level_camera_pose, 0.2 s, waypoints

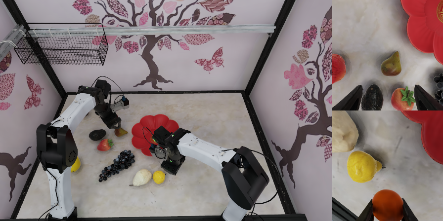R 25 812 343, -6 100 1, 53 3 85, 38. L -255 775 570, 20 96 17, 59 1 -80, 74. Camera 889, 0 77 64, 100 0 0
R506703336494600501553503585038 L436694393520596517559501420074

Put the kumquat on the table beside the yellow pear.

R510703331499600500550501587018 L435697390517598511560499420075
